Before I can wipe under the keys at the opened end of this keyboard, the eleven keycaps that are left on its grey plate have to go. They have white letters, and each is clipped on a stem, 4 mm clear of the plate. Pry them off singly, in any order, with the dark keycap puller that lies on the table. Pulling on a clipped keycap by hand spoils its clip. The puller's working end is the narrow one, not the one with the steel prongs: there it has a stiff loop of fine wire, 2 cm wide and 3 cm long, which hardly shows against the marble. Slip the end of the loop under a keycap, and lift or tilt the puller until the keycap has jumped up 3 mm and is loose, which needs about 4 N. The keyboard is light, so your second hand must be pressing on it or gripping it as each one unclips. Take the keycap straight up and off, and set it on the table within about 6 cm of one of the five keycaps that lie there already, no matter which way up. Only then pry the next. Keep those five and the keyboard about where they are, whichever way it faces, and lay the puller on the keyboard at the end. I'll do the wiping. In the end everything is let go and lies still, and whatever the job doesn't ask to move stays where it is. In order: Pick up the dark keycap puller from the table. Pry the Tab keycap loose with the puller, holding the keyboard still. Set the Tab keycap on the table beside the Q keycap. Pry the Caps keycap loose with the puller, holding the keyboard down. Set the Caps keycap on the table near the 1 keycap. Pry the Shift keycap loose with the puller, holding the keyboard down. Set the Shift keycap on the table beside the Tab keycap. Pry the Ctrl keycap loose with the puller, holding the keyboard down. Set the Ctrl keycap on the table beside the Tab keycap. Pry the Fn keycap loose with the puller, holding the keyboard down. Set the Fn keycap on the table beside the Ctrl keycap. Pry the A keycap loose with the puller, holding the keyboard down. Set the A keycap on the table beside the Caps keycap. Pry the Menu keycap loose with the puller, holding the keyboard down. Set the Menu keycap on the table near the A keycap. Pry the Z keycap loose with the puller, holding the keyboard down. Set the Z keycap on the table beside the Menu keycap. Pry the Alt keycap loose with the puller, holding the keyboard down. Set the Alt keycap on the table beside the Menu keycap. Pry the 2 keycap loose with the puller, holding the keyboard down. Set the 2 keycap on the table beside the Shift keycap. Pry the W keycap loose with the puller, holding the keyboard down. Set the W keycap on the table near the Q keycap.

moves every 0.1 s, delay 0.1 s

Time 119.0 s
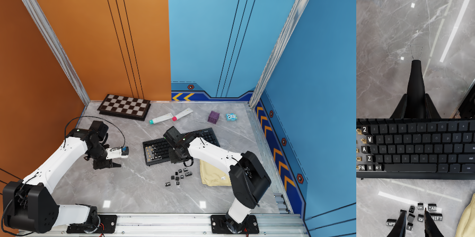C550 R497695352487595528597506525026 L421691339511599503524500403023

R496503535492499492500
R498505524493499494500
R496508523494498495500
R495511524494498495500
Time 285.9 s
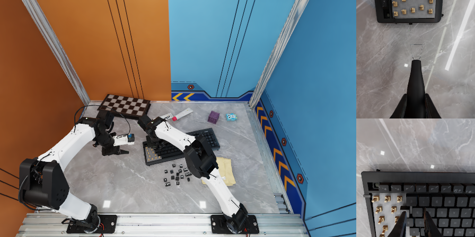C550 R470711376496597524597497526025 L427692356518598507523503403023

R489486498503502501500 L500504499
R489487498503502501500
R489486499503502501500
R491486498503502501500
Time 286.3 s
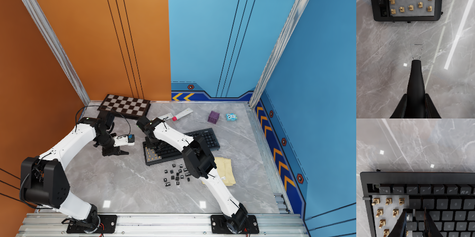C550 R469712376497597524597497525025 L427693356518598506523502403023

R493486498503502501500
R494486497503501501500
R494485497
R494486497
R494486497
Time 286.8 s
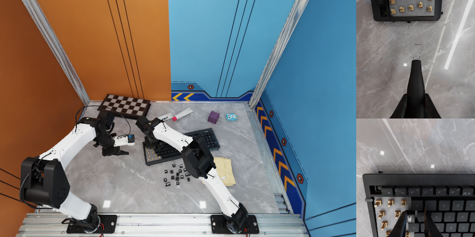C550 R468712376497597524597497525025 L426693356518598506523502403023

R495486498
R496486499
R498486501
R500488504
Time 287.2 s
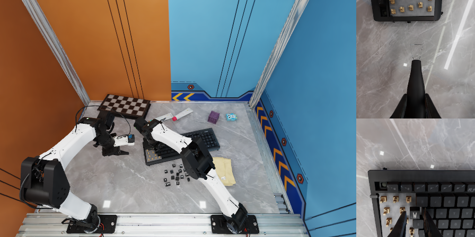C550 R467711374497597525597497525025 L426693356518598506523502403023

R501490503
R501491503
R500491502
R500491502
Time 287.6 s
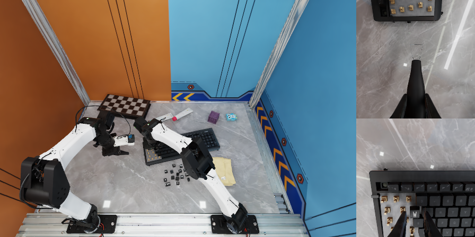C550 R467710374497597525597496525025 L426693356518598506523502403023

R500493502
R500494502
R500498501
hold
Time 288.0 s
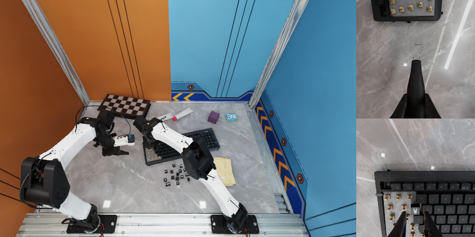C550 R466708375496596527597497525025 L426693356518598506523502403023

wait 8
R498487501502500502500
R497472502504500505500
R496457503506500507500
R497457503506500507500
R508458503504500504500
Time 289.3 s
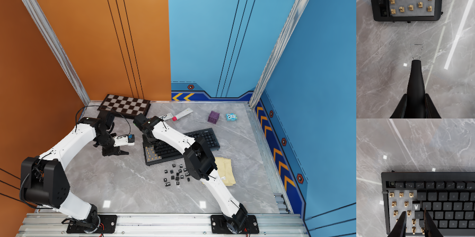C550 R466700375491595531597501524025 L426693356518598506523502403023

R520464502
R524474500498500498500
R535488502497500497500
R541500502496499496500
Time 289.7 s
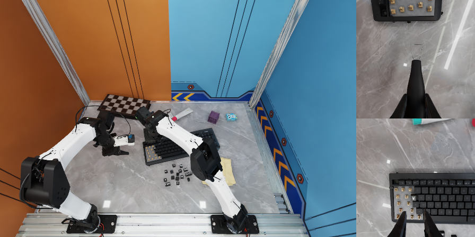C550 R470690377490594533597502523025 L426693356518598506523502403023

R546511499495498496500
R533511500496498498500
R527516502497498499500
R524521502497497500500
